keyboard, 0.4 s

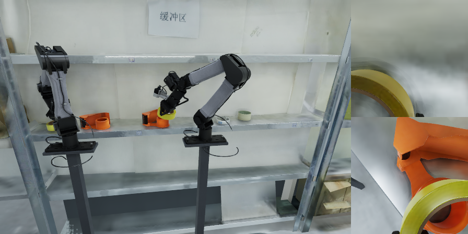R -70 337 1026, -53 76 37, 52 -5 85, 19. L -631 401 1036, 2 91 42, 100 -2 1, 15. Camera 435, 0 33 94, 100 0 0

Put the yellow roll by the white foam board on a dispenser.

R> a5 f5 w3 x19 L> x15
